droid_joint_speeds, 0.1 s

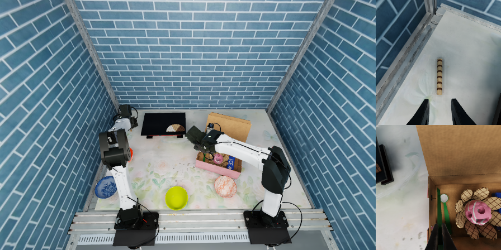R joints 51 108 91 -54 32 65, 336 -32 157, 57 -12 -81, -31 -95 -7, 6. L joints 12 126 95 -21 -11 -13, 546 451 78, 55 31 -78, 48 -88 0, 29. Camera -135 77 889, 64 -2 -77, -1 -100 1

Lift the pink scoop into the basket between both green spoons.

[0.00, 0.00, 0.01, 0.00, -0.02, 0.00, 0.97, -0.01, 0.05, -0.06, 0.10, -0.02, -0.01, 0.68]
